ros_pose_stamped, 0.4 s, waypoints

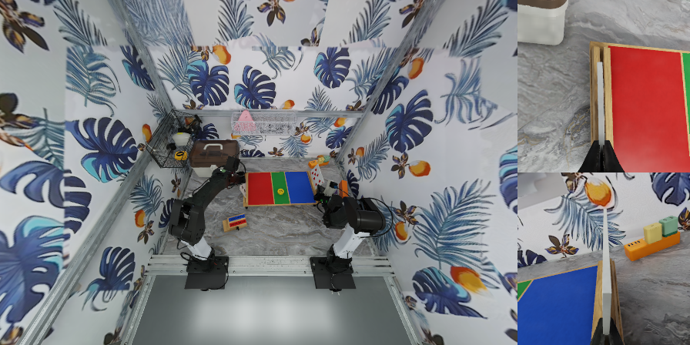R 404 -312 119, 99 9 -13, 5 -96 -27, 4. L 410 164 168, 52 -21 -83, 4 -96 28, 4. Camera -122 62 899, 63 0 -78, 0 -100 1
right_pose: {position: {x: 0.4037, y: -0.3122, z: 0.1188}, orientation: {x: -0.747, y: 0.069, z: -0.650, w: 0.120}}
right_gripper: {position: 0.0038}
left_pose: {position: {x: 0.4104, y: 0.1644, z: 0.1685}, orientation: {x: 0.954, y: 0.059, z: 0.264, w: 0.128}}
left_gripper: {position: 0.0038}

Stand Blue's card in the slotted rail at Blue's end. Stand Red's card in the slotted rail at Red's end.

right_pose: {position: {x: 0.4023, y: -0.3128, z: 0.1111}, orientation: {x: -0.756, y: 0.070, z: -0.640, w: 0.119}}
right_gripper: {position: 0.0000}
left_pose: {position: {x: 0.4106, y: 0.1652, z: 0.1653}, orientation: {x: 0.956, y: 0.058, z: 0.260, w: 0.124}}
left_gripper: {position: 0.0000}
